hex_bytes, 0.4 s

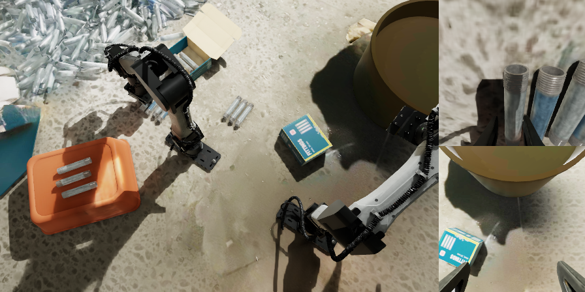R 483 675 267, 30 87 40, 82 -2 -57, 94. L -267 964 507, -2 100 -2, 84 1 -54, 28. Camera 983, 0 95 33, 100 0 0

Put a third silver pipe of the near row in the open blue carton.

80080080080080080000080F7F48527AA7DF809AF5
